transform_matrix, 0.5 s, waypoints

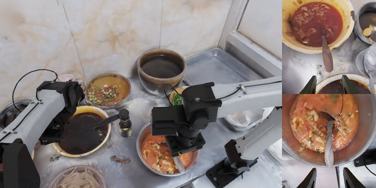R 107 -163 136, 5 -3 -100, -23 -97 2, 47. L 388 203 116, 24 56 -79, 94 -33 5, 44. Camera -74 84 710, 58 -34 -74, -50 -87 0
right matrix: 0.971 -0.235 0.049 0.107 -0.233 -0.972 -0.030 -0.163 0.055 0.018 -0.998 0.136; gripper: 0.047
left matrix: 0.232 0.942 0.243 0.388 0.758 -0.332 0.562 0.203 0.610 0.054 -0.790 0.116; gripper: 0.044

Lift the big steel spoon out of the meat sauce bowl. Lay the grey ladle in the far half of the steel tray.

right matrix: 0.968 -0.251 0.022 0.100 -0.251 -0.968 -0.027 -0.156 0.028 0.020 -0.999 0.130; gripper: 0.046
left matrix: 0.187 0.951 0.245 0.394 0.761 -0.298 0.577 0.195 0.622 0.078 -0.779 0.113
